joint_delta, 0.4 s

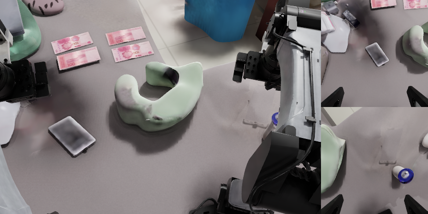R joints -29 75 80 -75 -1 -1, 242 -309 227, 31 -14 -94, -47 -88 -2, 95. L joints 13 76 98 -84 6 11, 273 221 311, 48 -1 -88, 0 -100 1, 95. Camera -111 27 721, 56 -14 -82, -24 -97 0

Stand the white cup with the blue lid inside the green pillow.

R366479350602552623500
